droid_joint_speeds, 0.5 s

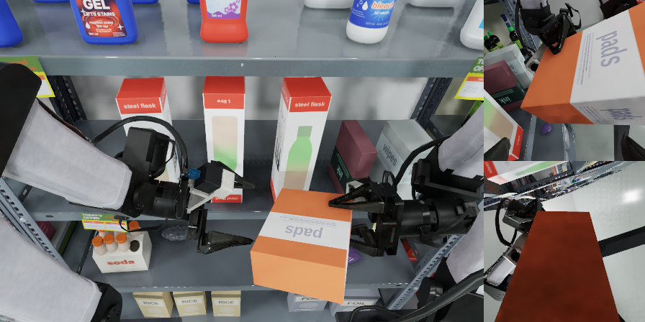R joints -21 112 35 -80 -72 -49, 165 -122 -204, 7 99 -12, -31 -9 -95, 58. L joints -13 81 19 9 74 68, 182 24 -198, -4 -97 -22, -96 10 -27, 91. Camera -127 48 200, 73 -4 -68, -4 -100 2

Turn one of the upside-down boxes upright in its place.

[-0.29, 0.44, 0.09, 0.02, 0.07, 0.66, 0.56, -0.20, 0.26, -0.20, 1.14, -0.10, -0.34, 0.00]
